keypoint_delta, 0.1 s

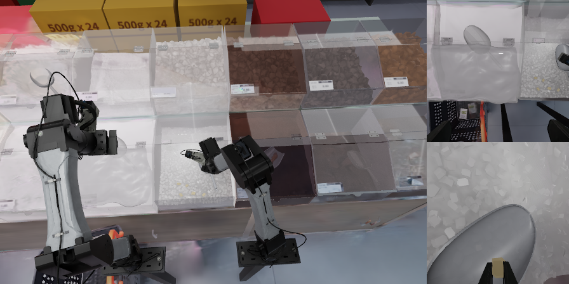R -30 992 553, -20 83 53, 28 -47 84, 12. L -339 618 397, -5 87 48, 100 1 8, 92. Camera 1064, 0 84 55, 100 1 0

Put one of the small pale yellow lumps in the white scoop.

R497504506488495502484500494 L500500500
